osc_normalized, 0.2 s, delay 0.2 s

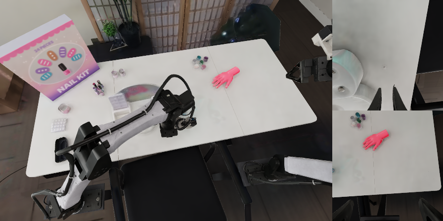R 269 -445 326, 49 0 -87, -2 -100 -1, 92. L 224 3 69, -3 1 -100, -100 1 3, 14. Camera 14 39 724, 43 -6 -90, -14 -99 0

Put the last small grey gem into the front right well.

[0.000, 0.000, 0.000, 0.000, 0.000, 0.000, -1.00, 0.004, 0.006, -0.057, 0.000, 0.000, 0.000, 0.67]
